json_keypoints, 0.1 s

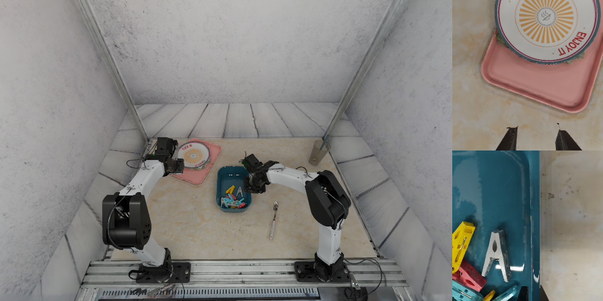R 340 -50 54, 22 18 -96, -2 -98 -19, 7. L 406 296 156, 54 -3 -84, -5 -100 0, 31. Camera -139 59 879, 67 0 -74, 0 -100 -1
{"right": {"points": [314.5, -71.9, 169.2, 340.5, -36.5, 56.8, 340.0, -63.0, 51.5]}, "left": {"points": [341.5, 299.7, 256.9, 404.9, 270.9, 155.9, 407.5, 321.7, 155.8]}}

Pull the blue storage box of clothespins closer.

{"right": {"points": [309.1, -73.5, 181.5, 333.8, -30.2, 70.3, 333.3, -71.5, 62.2]}, "left": {"points": [340.7, 264.4, 251.9, 389.8, 230.5, 145.0, 397.4, 279.6, 144.4]}}
